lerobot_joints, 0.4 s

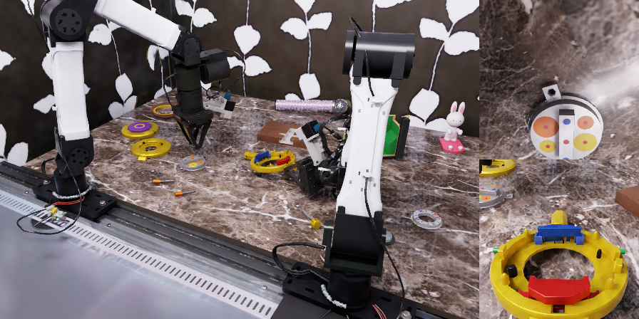R joints 15 113 24 60 -52 -24, 299 -89 37, 32 90 -29, 94 -34 0, 35. L joints -28 95 64 -55 -1 1, 265 164 64, 4 -1 -100, -49 -87 -1, 28. Camera -500 -400 527, 76 44 -48, 49 -87 -1
{"right_j1.pos": 14.8, "right_j2.pos": 112.5, "right_j3.pos": 24.1, "right_j4.pos": 59.7, "right_j5.pos": -52.3, "right_j6.pos": -23.8, "right_grip.pos": 37, "left_j1.pos": -27.7, "left_j2.pos": 95.1, "left_j3.pos": 64.4, "left_j4.pos": -55.4, "left_j5.pos": -0.8, "left_j6.pos": 1.2, "left_grip.pos": 30}

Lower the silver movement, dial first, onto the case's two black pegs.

{"right_j1.pos": 14.8, "right_j2.pos": 112.5, "right_j3.pos": 24.1, "right_j4.pos": 59.7, "right_j5.pos": -52.3, "right_j6.pos": -23.8, "right_grip.pos": 21, "left_j1.pos": -27.7, "left_j2.pos": 96.8, "left_j3.pos": 60.0, "left_j4.pos": -50.4, "left_j5.pos": -0.2, "left_j6.pos": 1.7, "left_grip.pos": 30}
